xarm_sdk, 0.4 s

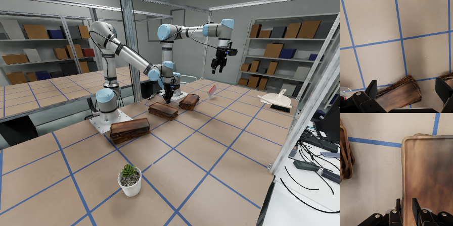R 215 54 100, 0 0 -100, 15 -99 0, 22. L 505 267 354, -6 -4 -100, -12 -99 5, 87. Camera 958 -691 592, -61 62 -50, 72 70 0
right.set_servo_cartesian([214.9, 54.2, 99.8, 179.9, -0.2, 8.6])
right.set_gripper_position(210)
left.set_servo_cartesian([504.8, 267.1, 354.0, 177.4, 3.0, -6.8])
left.set_gripper_position(849)

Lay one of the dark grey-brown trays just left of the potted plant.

right.set_servo_cartesian([214.4, 56.1, 79.9, 179.8, -0.1, 8.6])
right.set_gripper_position(215)
